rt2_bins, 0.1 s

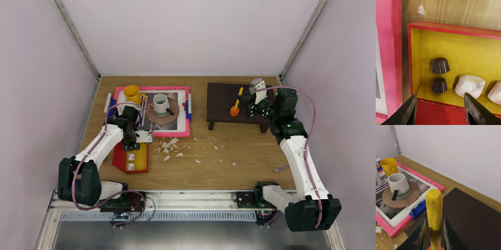R 330 -193 323, 75 59 -30, 62 -78 0, 10. L 238 268 82, 17 4 -99, -96 -20 -17, 36. Camera -173 16 950, 51 0 -86, 0 -100 0

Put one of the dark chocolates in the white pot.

0 128 128 128 128 128 128 255 129 128 128 128 127 129 149
